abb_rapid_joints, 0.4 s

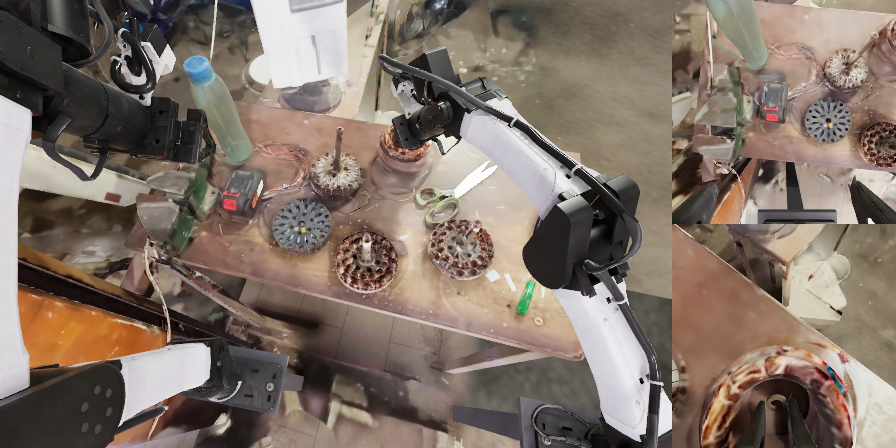R joints 33 154 146 -49 0 0, 541 40 68, 47 31 -83, 55 -84 0, 14. L joints 13 78 99 -85 7 12, 274 354 309, 45 -1 -89, 0 -100 1, 92. Camera 20 70 647, 43 13 -89, 16 -98 -6
T_ROB_R: MoveAbsJ [32.9,153.6,146.4,-48.8,0.5,-0.3], vmax, fine, tool0;
T_ROB_R: g_MoveTo 14.1;
T_ROB_L: MoveAbsJ [13.0,77.9,98.9,-85.4,6.9,11.7], vmax, fine, tool0;
T_ROB_L: g_MoveTo 91.8;

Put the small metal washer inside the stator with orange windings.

T_ROB_R: MoveAbsJ [32.9,153.8,145.0,-48.2,0.5,-0.2], vmax, fine, tool0;
T_ROB_R: g_MoveTo 29.1;
